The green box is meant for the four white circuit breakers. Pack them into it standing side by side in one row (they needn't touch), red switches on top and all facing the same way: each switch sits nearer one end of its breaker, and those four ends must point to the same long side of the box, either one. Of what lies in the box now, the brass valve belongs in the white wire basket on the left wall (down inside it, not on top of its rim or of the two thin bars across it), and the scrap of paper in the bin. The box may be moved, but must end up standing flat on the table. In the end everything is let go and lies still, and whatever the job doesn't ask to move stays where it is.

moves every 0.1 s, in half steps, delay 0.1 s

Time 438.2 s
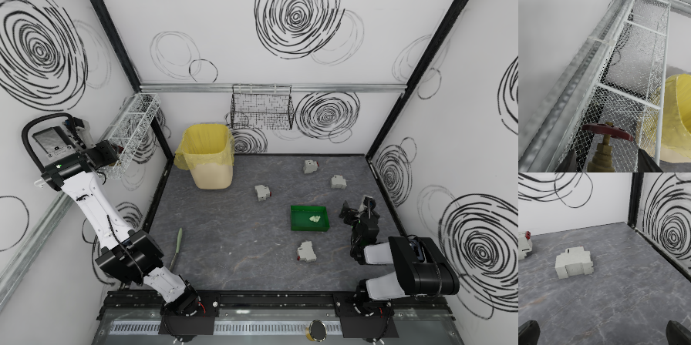C550 R606696376527524593596505471094 L377621379482549585593481530043

L501504498
hold
hold
hold
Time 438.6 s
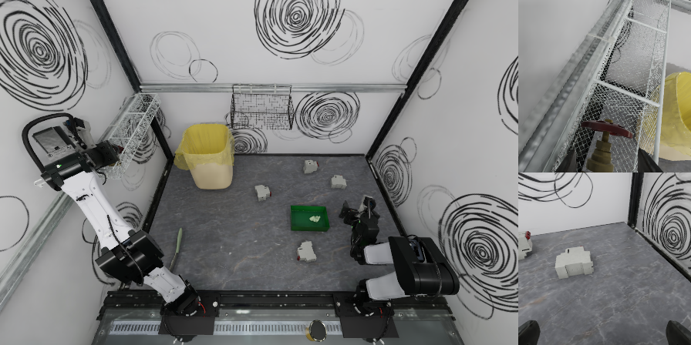C550 R606696376527524593596505471094 L377621378483550585593481530043

hold
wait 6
R518498501496494500500 L515498477495502493500
R533496502491486500500 L531492453489504487500
R549486502493488501500 L537468443492506493500
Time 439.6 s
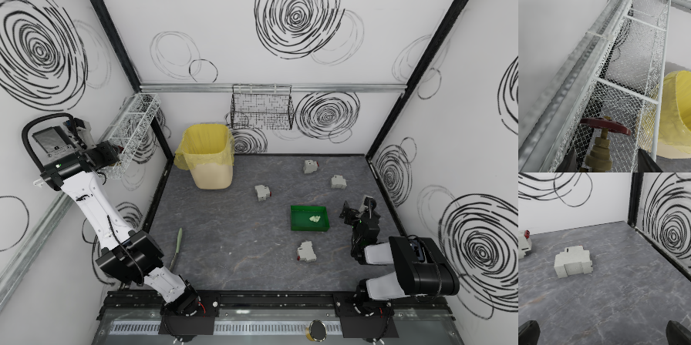C550 R608697375527526593596505471094 L378621377483551584593480531043

R544472508497486501500 L538450441497508501500
R530472512500486500500 L531454449501508503500
R531474510501490498500 L552472467500514504510
R536472509501494498500 L573488484497520505510
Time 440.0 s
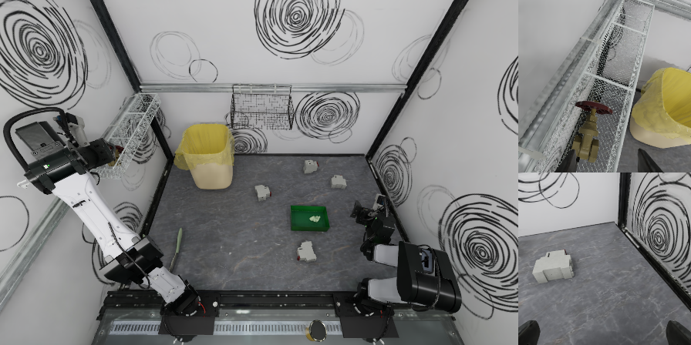C550 R618694375526527593596506471094 L383612370483551584594482529045

R537468507 L581494490498522508505
R542460507506498497500 L592502494498524508500
R544458508506498497500 L593514493498522508500
R544462508505498496500 L587520496496522507500
